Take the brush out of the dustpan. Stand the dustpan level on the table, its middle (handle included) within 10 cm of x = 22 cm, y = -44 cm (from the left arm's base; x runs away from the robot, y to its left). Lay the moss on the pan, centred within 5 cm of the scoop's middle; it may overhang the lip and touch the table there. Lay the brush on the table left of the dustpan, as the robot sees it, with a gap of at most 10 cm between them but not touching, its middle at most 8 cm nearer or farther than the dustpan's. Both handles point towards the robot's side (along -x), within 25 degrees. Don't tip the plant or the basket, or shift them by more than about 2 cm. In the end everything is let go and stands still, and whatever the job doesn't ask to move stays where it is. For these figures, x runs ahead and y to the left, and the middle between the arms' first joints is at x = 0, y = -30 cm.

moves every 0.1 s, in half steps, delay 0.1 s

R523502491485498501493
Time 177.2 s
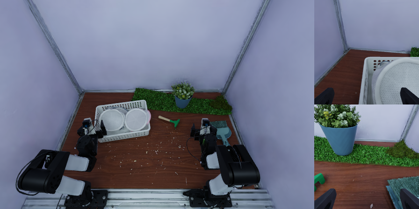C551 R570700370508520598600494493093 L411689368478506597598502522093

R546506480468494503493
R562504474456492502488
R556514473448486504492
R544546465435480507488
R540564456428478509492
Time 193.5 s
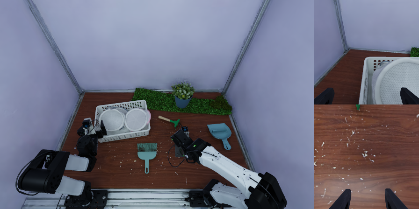C551 R540702332501589545600499500053 L411689368478506597598502522093

R570500509493486504500
R548496508495486505500
R546496505495482505500
R550498506493480504500
R567498510495482505500
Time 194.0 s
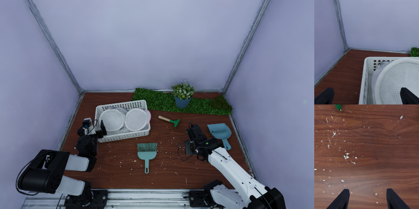C551 R555702335502591542600498499055 L411689368478506597598502522093

R546496507497482505500
R541496508497478505500
R545494509496478507500
R565494514496482507500
R544490515501482506500
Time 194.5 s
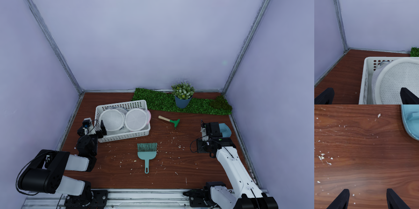C551 R571704335503593537600498498055 L411689368478506597598502522093

R539482524504478507500
R546476530506478508500
R566476535504482507500
R547478528507482506500
R545478527507480506505
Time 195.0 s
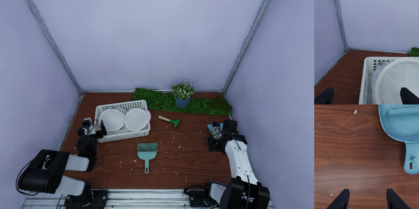C551 R585704337501594533600499501055 L411689368478506597598502522093

R553478527507482506505
R566478533507486506500
R553480529507486506500
R539480526509484506500
R533480525509486506500
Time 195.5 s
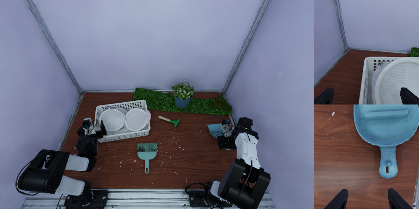C551 R597704340500595531600499504060 L411689368478506597598502522093

R531480524509488506500
R530482522507490506500
R522482520507490506500
R516482518509490506500
R512484517509492506500
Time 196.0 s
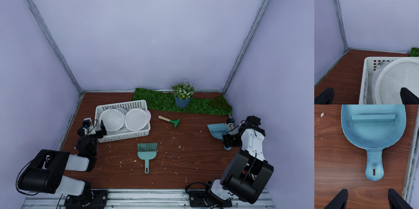C551 R604703342499595530600499507060 L411689368478506597598502522093

R510484517508492508500
R512484517508494508500
R512484517508494508500
R508482516509494506500
R500482516509494506500
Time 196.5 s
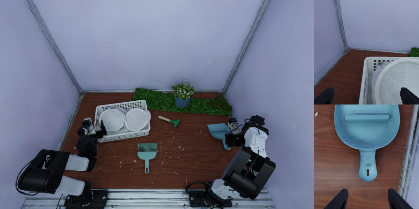C551 R607703342498595530600499508060 L411689368478506597598502522093

R496484516509494506500
R497484514509496506500
R497484514509496506500
R497484514509496506500
R497486514509496506500
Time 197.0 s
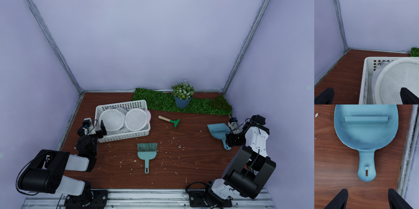C551 R608702343498595531600500509060 L411689368478506597598502522093

R496492507505498505500
R495498503
hold
hold
hold
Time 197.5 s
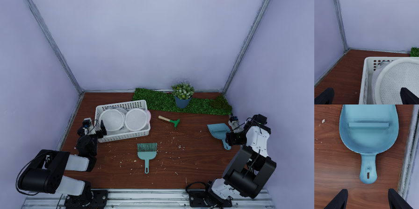C551 R607701344495594533599502510060 L411689368478506597598502522093

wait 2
R502528511
R499556520
R499560520
R495568519
R496558524
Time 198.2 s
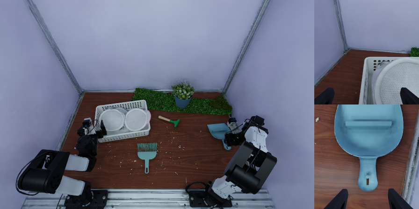C551 R607709346493594532599503510060 L411689368478506597598502522093

R498556524
R500544518
R501538515
R499534512
R496534507
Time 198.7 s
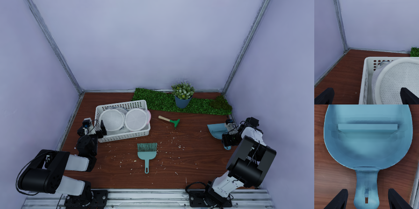C551 R607716350494594534599503510060 L411689368478506597598502522093

R495534505
R497530503
R495530503
R495532503
R494530501
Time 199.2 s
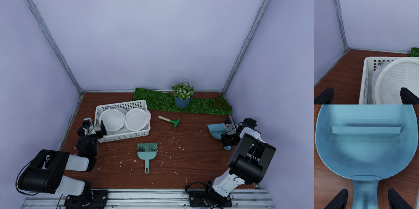C551 R607720352494594534599503510060 L411689368478506597598502522093

R494524499
R495518497
R495514495
R496514493
R494514492
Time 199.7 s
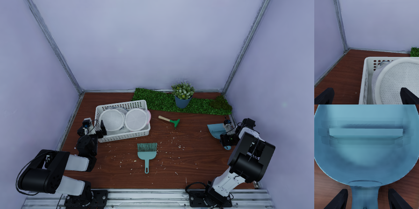C551 R607721352494594535599502510060 L411689368478506597598502522093

R494514492
R496512493
R499508496
R500504498
hold
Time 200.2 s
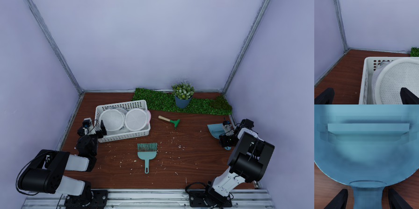C551 R607722351495594533600502509060 L411689368478506597598502522093

hold
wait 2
R500500500502498500493
R500500500502498500493
R500500500500498500486
R500498502502500500486
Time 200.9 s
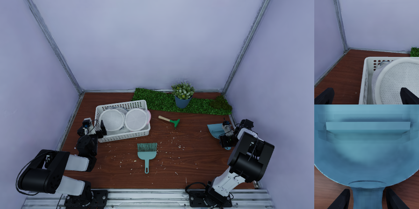C551 R607723351496594533600501509049 L411689368478506597598502522093

R500498502502500500486
R500498500502500500486
R500498500500500500486
R500498500500500500486
R500498500500500500486
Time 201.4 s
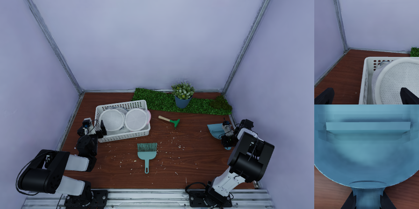C551 R607723351496594533600501509030 L411689368478506597598502522093

R500498500500500500493
R500498500500500500493
R500498500500500500493
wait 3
R488468491
R478440482
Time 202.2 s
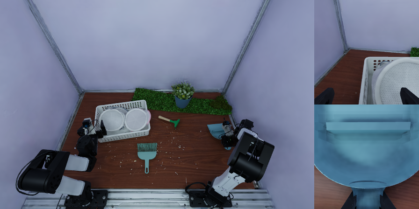C551 R606723351495594533600502509030 L411689368478506597598502522093

R451440474
R431452473502502499490
R419478470
R415500461495508503490
R423502462496512501490
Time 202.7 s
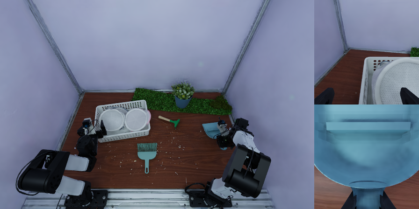C551 R593715346494594534599502512030 L411689368478506597598502522093

R428500468498512500490
R429496470500514498490
R429496470500514498490
R429498470500516498490
R431500471500516498490
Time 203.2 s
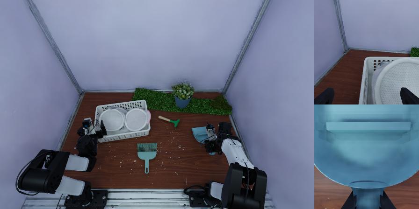C551 R575715339493594533599503512030 L411689368478506597598502522093

R431500471501518496490
R435500470501518496490
R435500472501520496490
R437500472501522496490
R438500475503522497490
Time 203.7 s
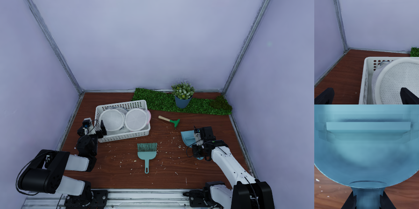C551 R557715332493595532599503513030 L411689368478506597598502522093

R438500475503522497490
R438500475505524497490
R439498479505524497490
R444504484505524497490
R450504492507524496490
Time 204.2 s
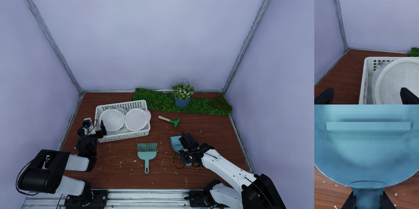C551 R541717324495596529599502511030 L411689368478506597598502522093

R454498501511522498490
R460492511515520499490
R470488520514518501490
R480494524514516501490
R486500525514512501490
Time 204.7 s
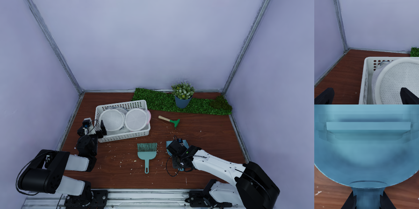C551 R535720320499596528600500505030 L411689368478506597598502522093

R487504526514510501490
R490506522514506501490
R493510519513506499490
R498514516511504498490
R498516516511504497490
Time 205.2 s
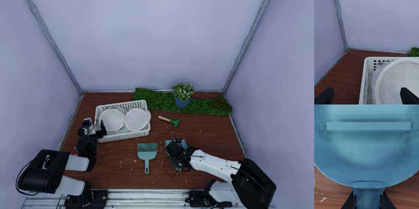C551 R532722322498595530600501503030 L411689368478506597598502522093

R501512513509504498490
R502508509507504498490
R504504507505504497490
R505504505505504497490
R505504505503504497490
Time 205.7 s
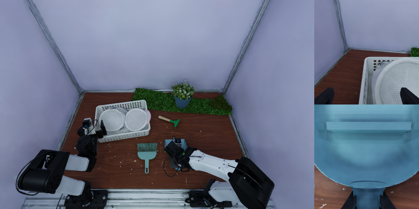C551 R532723323498595532600502502030 L411689368478506597598502522093

R505504505503504497490
R505504503
R506502501
R506502501
R506502501
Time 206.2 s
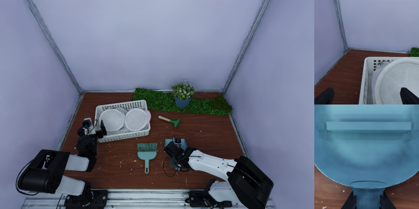C551 R532723323498594533600502501030 L411689368478506597598502522093

R504502501
R504502499
hold
hold
hold
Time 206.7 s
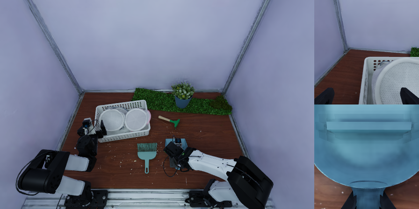C551 R532723323499594534600501500030 L411689368478506597598502522093

R502500499500500498522
R502500499500498498522
R500500498500498500516
R496496501
R495496503
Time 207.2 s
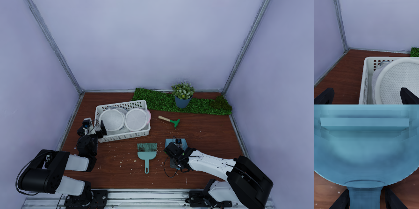C551 R533724323501594533600499500051 L411689368478506597598502522093

R495496503
R494470499
R495446497
R508402508505492503500
R521370522509486504500
R542390537510482502500
R559428543506480499500
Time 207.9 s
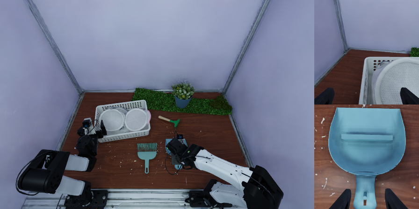C551 R535706327495591541600504503051 L411689368478506597598502522093

R563462544501476496500
R537476532499474498500
R526476544503472503506
R524474555509472506506
R536476573512474509500
